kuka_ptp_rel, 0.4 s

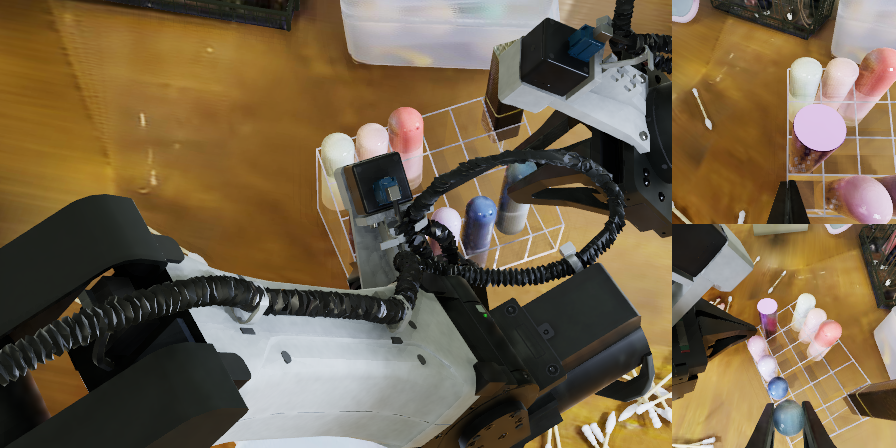R joints 6 135 114 -71 -52 -95, 436 -52 106, -9 78 -62, 99 16 5, 20. L joints -46 120 72 -30 -56 -75, 373 37 45, 68 49 -55, 57 -82 -2, 1. Camera -14 -44 765, 50 13 -86, 25 -97 0

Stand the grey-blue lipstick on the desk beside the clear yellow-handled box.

R: PTP_REL {A1 -1.78, A2 -10.10, A3 -10.23, A4 13.77, A5 0.07, A6 8.41}
R: GRIP(8.7)
L: GRIP(0.0)
